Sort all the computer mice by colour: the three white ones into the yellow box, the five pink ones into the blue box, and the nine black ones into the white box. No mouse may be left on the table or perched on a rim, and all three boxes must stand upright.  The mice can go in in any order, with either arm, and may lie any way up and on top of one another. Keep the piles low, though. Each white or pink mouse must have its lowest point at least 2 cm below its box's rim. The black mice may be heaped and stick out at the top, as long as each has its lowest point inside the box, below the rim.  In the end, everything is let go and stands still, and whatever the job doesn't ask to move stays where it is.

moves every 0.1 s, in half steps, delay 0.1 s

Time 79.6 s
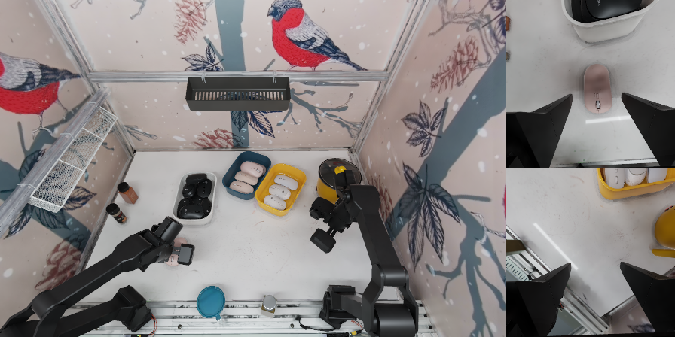C549 R560678338488599512565498576076 L426702333497591541599509487074

hold
L500520500500498500500
L498540500
L498544500
L500534498
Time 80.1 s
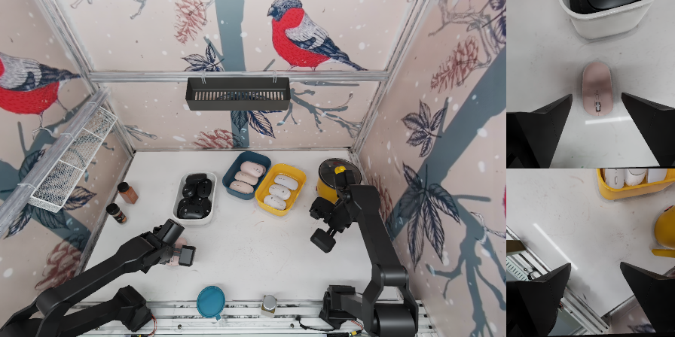C549 R560678338488599512565498576076 L426706333497591542599509487074

L500526498
L500524498
L500522500
L500522500
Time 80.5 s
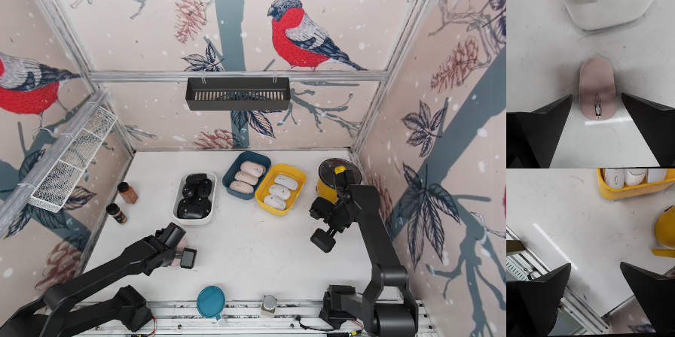C549 R560678338488599512565499576076 L426711333497591542599509487074

L498518498
L500514498
L500508500500500502472
L500504498500498500471
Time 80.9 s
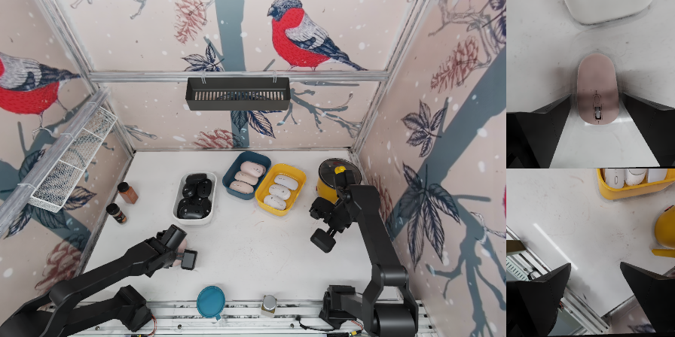C549 R560678338488599512565499576076 L426714333497591542599509487068

L500480500500500500485
L500462500498500500492
L503422506500504502492
L508394511500508502492
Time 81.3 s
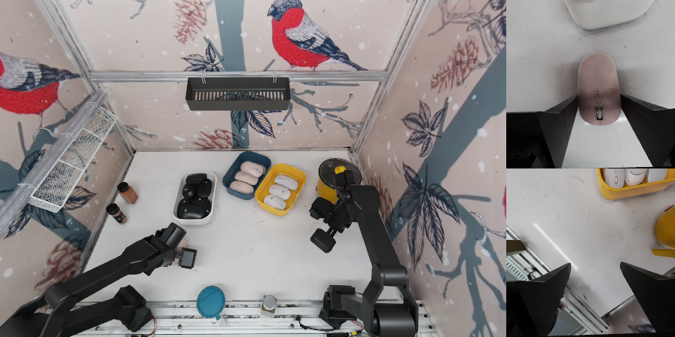C549 R560678338488599512565499576076 L426709333496591541599510487054

L533400547503530506490
L557420581506552509490
L571450601509566515490
L574466607511568516490
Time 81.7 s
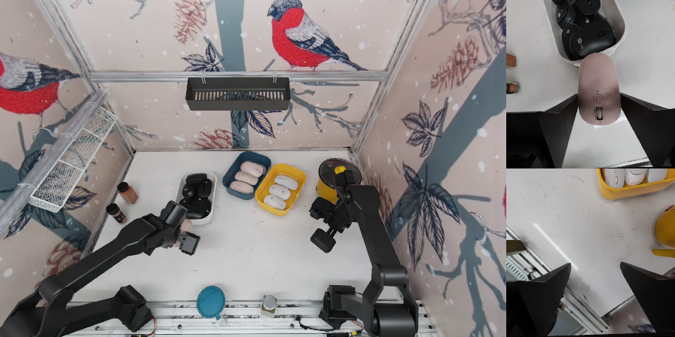C549 R560678338488599512565499576076 L434692344503590544592515464054

L576482610514568520490
L579488612514568520490
L579492612516568522490
L577494612518568523490
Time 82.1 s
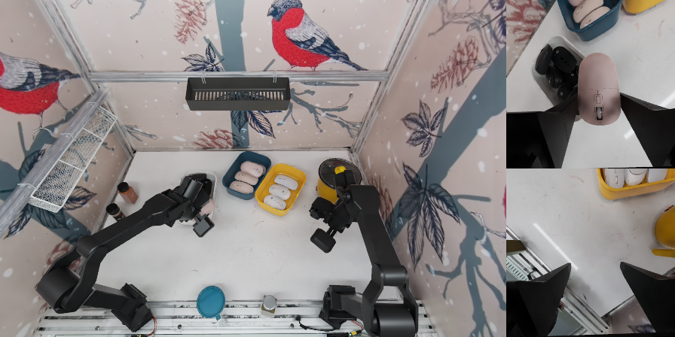C549 R560678338488599512565499576076 L450688366513587548563530428054

L576498610521568525490
L577498612523566524490
L577498612525564524490
L579500612525564526490
